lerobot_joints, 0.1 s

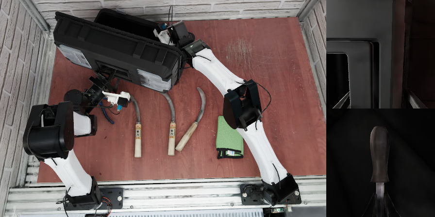R joints 29 156 141 -35 -20 7, 553 70 48, 36 59 -72, 55 -76 -35, 11. L joints 5 116 34 86 45 88, 431 220 146, 77 -64 5, 4 -3 -100, 68. Camera 10 50 915, 33 1 -94, -3 -100 -2
{"right_j1.pos": 29.3, "right_j2.pos": 155.8, "right_j3.pos": 140.8, "right_j4.pos": -34.7, "right_j5.pos": -19.6, "right_j6.pos": 7.4, "right_grip.pos": 11, "left_j1.pos": 4.7, "left_j2.pos": 115.8, "left_j3.pos": 33.8, "left_j4.pos": 86.5, "left_j5.pos": 44.6, "left_j6.pos": 87.7, "left_grip.pos": 72}

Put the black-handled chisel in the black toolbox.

{"right_j1.pos": 29.5, "right_j2.pos": 155.5, "right_j3.pos": 140.7, "right_j4.pos": -34.9, "right_j5.pos": -21.3, "right_j6.pos": 8.6, "right_grip.pos": 0, "left_j1.pos": 4.7, "left_j2.pos": 116.6, "left_j3.pos": 33.9, "left_j4.pos": 88.8, "left_j5.pos": 44.7, "left_j6.pos": 87.6, "left_grip.pos": 36}
